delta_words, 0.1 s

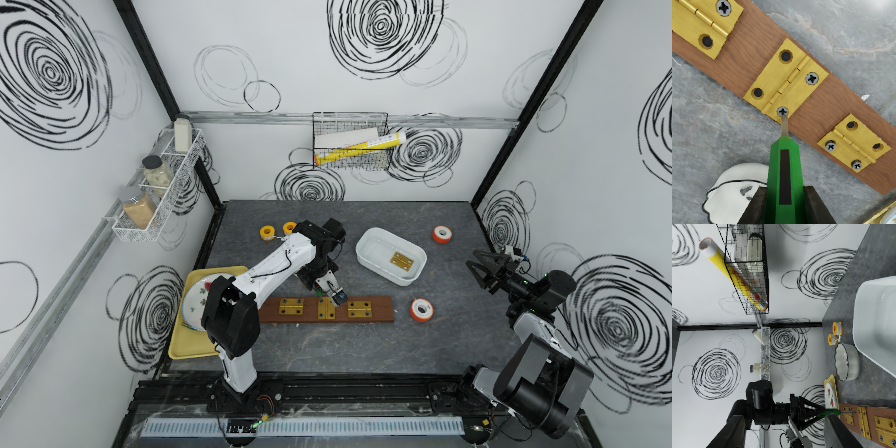R 401 649 421, -71 0 71, -1 100 -1, 49. L -35 754 392, 2 100 2, -77 2 -64, 21. Camera 900, 2 77 64, 100 -2 0

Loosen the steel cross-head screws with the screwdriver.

R right 0 tipaway 0 open 1 L right 2 down 4 away 3 tipnear 1 close 21
